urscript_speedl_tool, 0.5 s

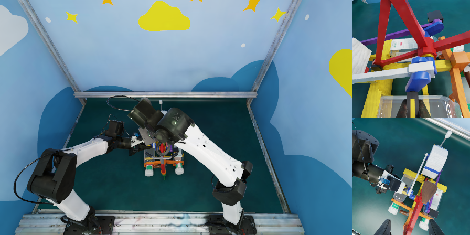R -89 539 369, -26 79 56, 88 -5 48, 43. L -139 763 425, 86 49 13, 8 13 -99, 11. Camera 871, 0 78 63, 100 0 0

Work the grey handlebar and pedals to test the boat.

speedl(in_tool([-0.077, -0.054, 0.020, 0.35, -0.06, -0.42]), a=5) # right
rq_move(139) # right
speedl(in_tool([0.000, 0.000, 0.000, 0.00, 0.00, 0.00]), a=5) # left
rq_move(254) # left
